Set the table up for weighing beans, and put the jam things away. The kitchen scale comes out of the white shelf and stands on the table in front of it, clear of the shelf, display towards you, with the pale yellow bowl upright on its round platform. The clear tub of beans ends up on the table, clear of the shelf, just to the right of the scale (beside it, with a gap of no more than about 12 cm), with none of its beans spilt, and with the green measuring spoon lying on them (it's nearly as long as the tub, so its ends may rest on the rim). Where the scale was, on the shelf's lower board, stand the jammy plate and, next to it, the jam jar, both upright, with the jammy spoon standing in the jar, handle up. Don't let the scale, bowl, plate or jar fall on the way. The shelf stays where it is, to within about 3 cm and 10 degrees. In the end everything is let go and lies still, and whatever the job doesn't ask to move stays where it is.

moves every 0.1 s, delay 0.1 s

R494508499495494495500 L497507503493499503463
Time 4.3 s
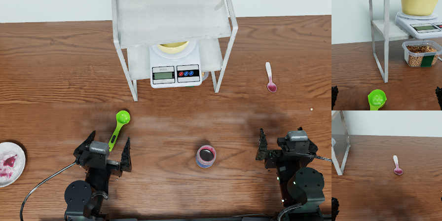C568 R570687304504524597600491499090 L457680301519512597598501480090

R488516498490489491500 L494515506486498506463
R481523497481478484500 L492519509474499511482
R478523495476470479500 L489514511468499515500
R473514495476460479500 L488511513463503517500
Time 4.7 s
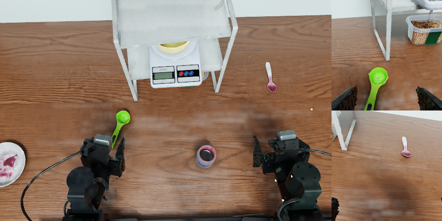C568 R567698301496544590598483513090 L456690302518538591598500481053

R468504497479451482500 L488512515461506518500
R466504497484444492500 L487514519461510517500
R464506497488439501500 L487515522462512515500
R462507495499439516500 L487518523468513511500
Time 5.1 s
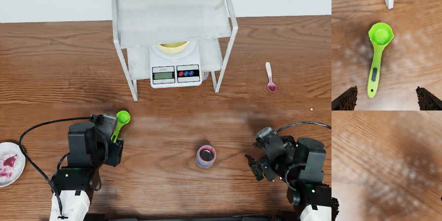C568 R561709296470576557579486560090 L454700304514584553596501473053

R460507495508441528500 L489520524474513508500
R460507494519451537500 L493519521486509505500
R461505498528461543500 L497518518496506504500
R468500503529473536500 L497508512502503502500
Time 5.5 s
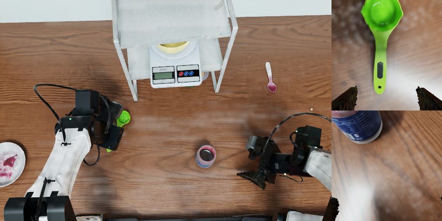C568 R549721286421560515531519593090 L451711310511597522593497463053

R475496510528481527500 L498501508502502502500
R486490516525490516500 L499499504
R493490515518495510500 L499499504
R497490513512499506500 L499499504
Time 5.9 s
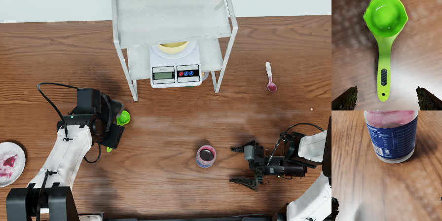C568 R543722287409539511514506599090 L451712311511597523593499462053

R499492511508500504500 L499499504
R499494510505500503500 L499498504
R500495510504500502500 L499498505
R500496508503500502500 L499497504
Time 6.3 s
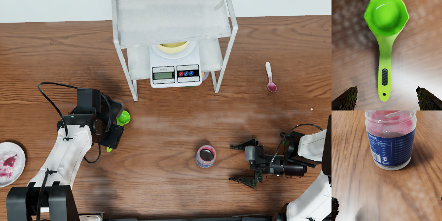C568 R542721289408537512514501599090 L450712311510597522592499461053

R500498504 L500497504
L500498503
L500498502
hold
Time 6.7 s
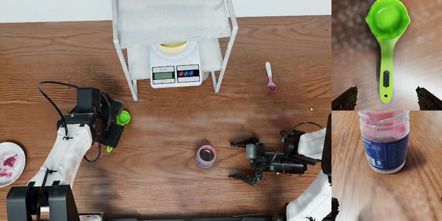C568 R542721290407535513514500599090 L450712312510597523592500461053

hold
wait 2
R493501500
R487501501
R478499500
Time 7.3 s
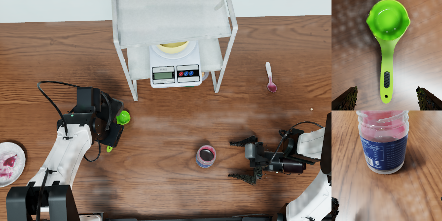C568 R541721291407535513513497599090 L450711312510597523592500461053

R472496497494502501500
R470494497490503502500
R471496495485505503500
R477498494483506503500
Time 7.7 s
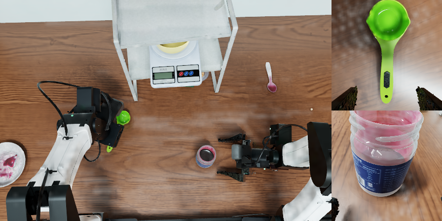C568 R532722293407535514509485598090 L450711312510597523592500461053

R482500493482506502500
R485503494483506501500
R486506496486505500500
R487508495487505499500
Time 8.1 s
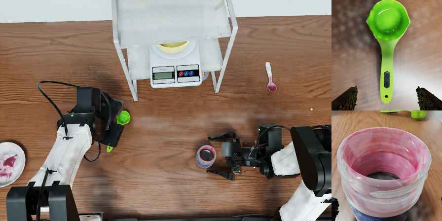C568 R524720294406533512510490599090 L450711312510597523592500461053

R489508495488505498500
R494507495490505498500
R500507496491505498500
R503506497493504498500
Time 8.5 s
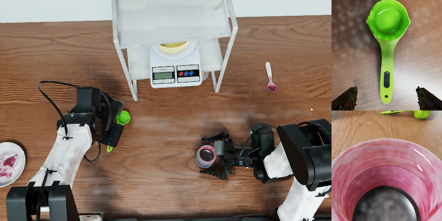C568 R520720293406533511510496599090 L450711312510597523592500461053

R503505497495503498500
R503504497497503498500
R503503498498503498500
R502503498498503498500
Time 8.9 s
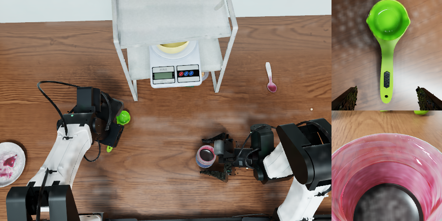C568 R521721292407535512512500599090 L450711312510597523592500461053

hold
hold
hold
hold
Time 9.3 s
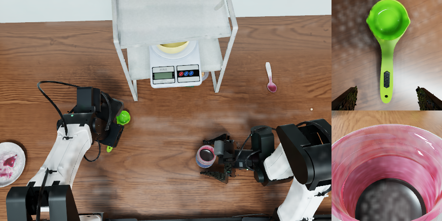C568 R521722292408536513514501599090 L450711312510597523592500461053

hold
hold
hold
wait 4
R500499500501499501460
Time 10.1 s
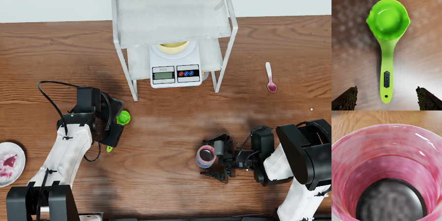C568 R521722292408536513514501599090 L450711312510597523592500461053

R500498500501499501460
R500499500500499501460
R500499500500499501460
R500499500501499501460
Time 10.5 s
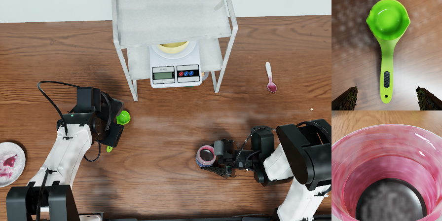C568 R521722292408536513514501599058 L450711312510597523592500461053

R500499500501499501460
R502490500
R504482499
R504476502
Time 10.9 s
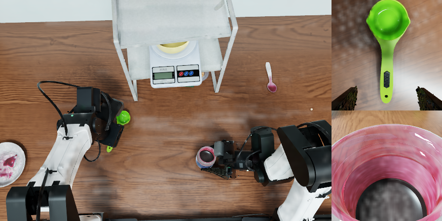C568 R521721291408537511513504599058 L450711312510597523592500461053

R504473506505500501490
R502481506504500501490
R501488508505500501490
R501493508504500501490
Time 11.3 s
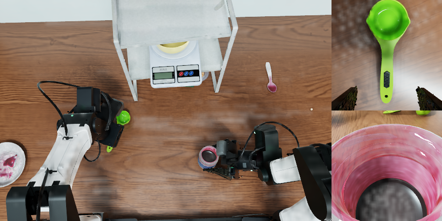C568 R522716290408537511513503599058 L450711312510597523592500461053

R501494508503501501490
R501494508504501502490
R501494508503501502490
R500495506
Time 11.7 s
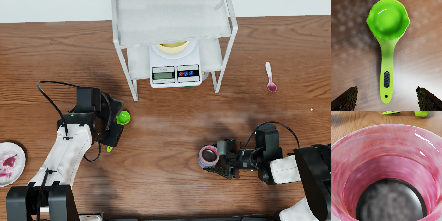C568 R522715291408537512513501599058 L450711312510597523592500461053

R500497504
R500497503
R500498502
hold
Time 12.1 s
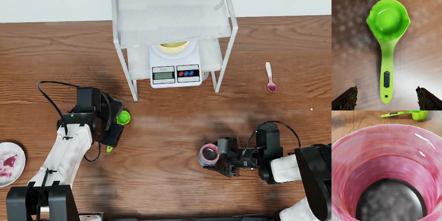C568 R522715291407536512513500599058 L450711312510597523592500461053

hold
hold
hold
R504500511500502500490
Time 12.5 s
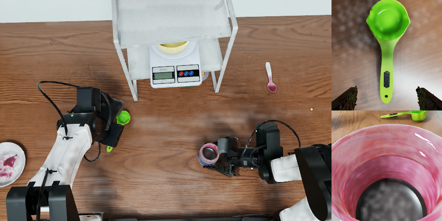C568 R522714292407535512513501599058 L450711312510597523592500461053

R509499521500505500490
R517498538501510499490
R523500547499514499490
R530502554498520499490
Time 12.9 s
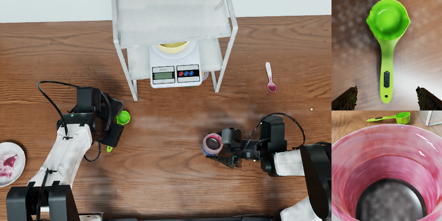C568 R526712301408534520521498598058 L450711312510597523592500461053

R534504557496524500490
R537505559494529500490
R539507560492533501490
R540509562491537501490
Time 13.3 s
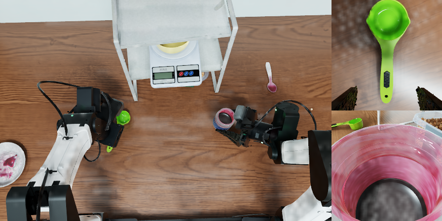C568 R536709321415531543543493590058 L450711312510597523592500461053

R541511564490539502490
R540511568490541502490
R540510571492542502490
R537509574494541502490
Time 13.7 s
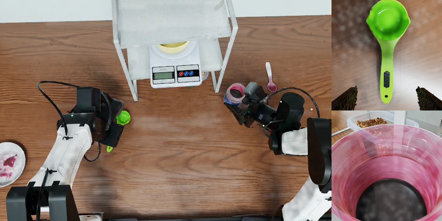C568 R547708344438532571575497567058 L450711312510597523592500461053

R533509575495540502490
R527509575496538501490
R525509574496537501490
R522513568497534500490
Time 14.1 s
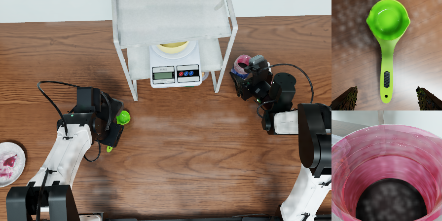C568 R552707365460533585590500543058 L450711312510597523592500461053

R520515563498532500490
R516523545498526499490
R514528529498522499490
R512534513498515498490
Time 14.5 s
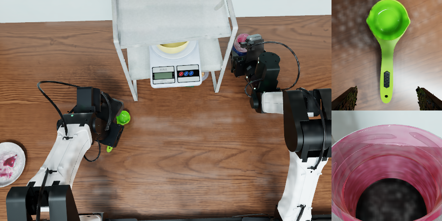C568 R555711385482534592598502518058 L450711312510597523592500461053

R509536506498511498490
R506531503499508498490
R504524503500506498490
R503515503501505498490
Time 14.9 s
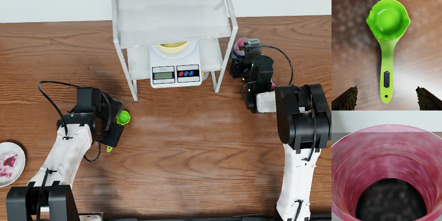C568 R556720386487536592599502513058 L450711312510597523592500461053

R502509503501505498490
R502507503501505498490
R502507503501505498490
R502507502500505498490
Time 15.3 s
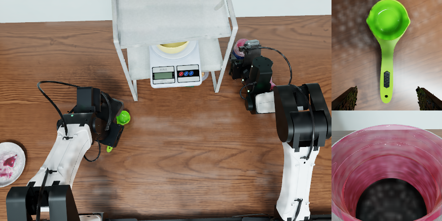C568 R557720386487536593599502513058 L450711312510597523592500461053

R502508502500505498490
R501508501500504498490
R501506500500503498490
R502502500
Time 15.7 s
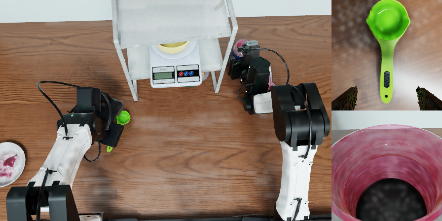C568 R556722386491536593600501510058 L450711312510597523592500461053

hold
hold
hold
hold
